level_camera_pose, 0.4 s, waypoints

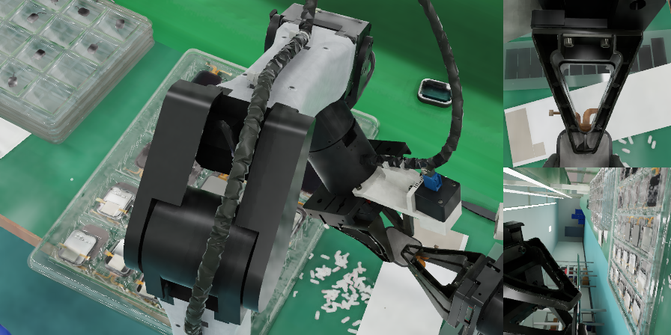R 162 743 434, -77 5 63, 8 100 3, 2. L 143 734 449, 51 80 -32, -62 8 -78, 34. Camera 864, 0 81 59, 100 0 0
R541686359423505563508600503002 L536684362551580468438508422034

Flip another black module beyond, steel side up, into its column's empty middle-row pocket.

R540686359422504563508600504024 L536684362551580468438508422025
